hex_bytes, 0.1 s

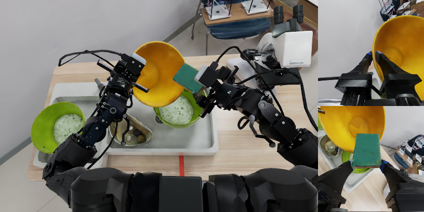R 74 553 331, -50 58 65, 62 -29 73, 55. L -138 517 414, 13 27 95, 76 59 -27, 5. Camera 864, -8 90 43, 100 9 0

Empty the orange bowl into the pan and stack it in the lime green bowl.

8427F180082E7FB7F4DE58158037F583581A813FFF
